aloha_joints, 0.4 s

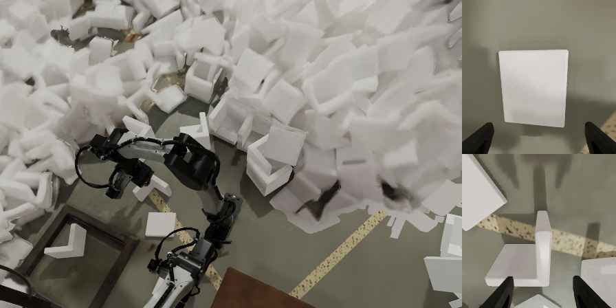R joints 2 99 78 -70 0 -78, 309 -248 121, -1 0 -100, 99 -16 -1, 61. L joints -92 102 64 -62 -14 -94, 32 -7 56, 25 15 -96, 4 -99 -14, 94. Camera -165 30 1133, 20 -43 -88, -91 -41 0
[-1.607, 1.772, 1.114, -1.074, -0.246, -1.649, 1.00, 0.040, 1.727, 1.368, -1.221, 0.003, -1.370, 0.65]

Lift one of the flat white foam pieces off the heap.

[-1.605, 1.776, 1.117, -1.100, -0.245, -1.645, 1.00, 0.040, 1.727, 1.367, -1.221, 0.003, -1.370, 0.63]
